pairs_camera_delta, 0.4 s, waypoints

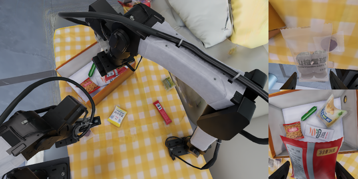R -87 -88 475, -35 13 93, 79 -48 37, 81. L -239 148 497, -14 24 96, 26 95 -19, 55. Camera 612, 9 -34 -93

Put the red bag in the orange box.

R: position x=-35 y=+16 z=+115 rotation rx=-11.2 ry=+0.9 rz=-13.6 grip=-1 | L: position x=+0 y=+0 z=+0 rotation rx=+0.0 ry=-0.1 rz=+0.0 grip=-4
